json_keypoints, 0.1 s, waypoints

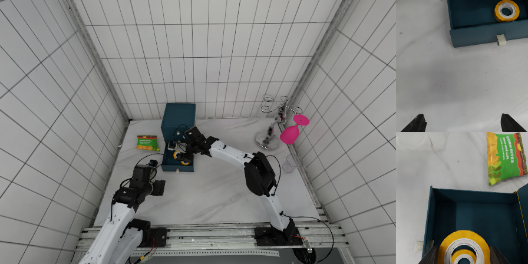R 371 165 120, 16 71 -68, 98 -7 16, 53. L 213 264 116, 55 -10 -83, -18 -98 0, 77. Camera -107 55 875, 64 0 -76, -1 -100 -1
{"right": {"points": [351.3, 79.3, 201.3, 334.9, 167.5, 113.6, 407.0, 162.4, 125.6]}, "left": {"points": [146.4, 276.0, 215.3, 204.1, 216.1, 116.1, 221.5, 311.6, 116.1]}}

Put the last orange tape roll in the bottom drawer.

{"right": {"points": [385.8, 100.7, 163.7, 384.7, 187.8, 79.5, 417.2, 187.7, 85.5]}, "left": {"points": [146.8, 276.4, 215.5, 203.8, 215.8, 116.1, 221.9, 311.9, 116.0]}}
